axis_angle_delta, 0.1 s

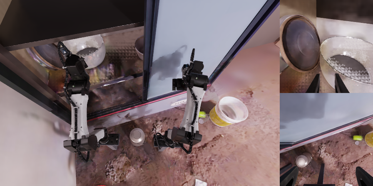R 272 -275 760, 49 -2 -87, -1 -100 1, 94. L 329 360 912, 79 60 -10, 61 -79 7, 24. Camera -173 -33 1393, 52 2 -85, 3 -100 0

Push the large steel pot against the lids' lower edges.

right position: 0.0 0.0 0.0; gripper: 9.4
left position: 1.5 -3.1 -0.7; rotation: -0.13 0.87 0.47 2.3; gripper: 1.8
